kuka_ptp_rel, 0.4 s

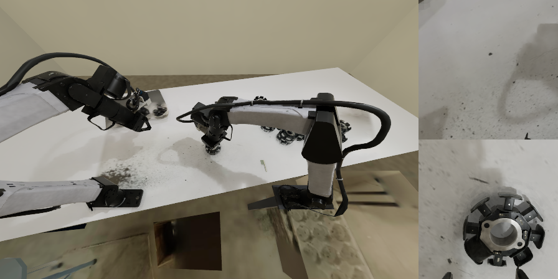R joints 60 124 105 -62 3 14, 230 -7 79, 11 11 -99, 73 -69 1, 43. L joints -25 74 69 -64 1 1, 257 284 191, 33 -15 -93, -43 -90 0, 47. Camera -61 1 573, 54 1 -84, 0 -100 -1

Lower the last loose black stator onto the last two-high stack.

R: PTP_REL {A1 0.35, A2 2.70, A3 -0.74, A4 3.17, A5 0.12, A6 -0.24}
R: GRIP(47.4)
L: GRIP(47.0)
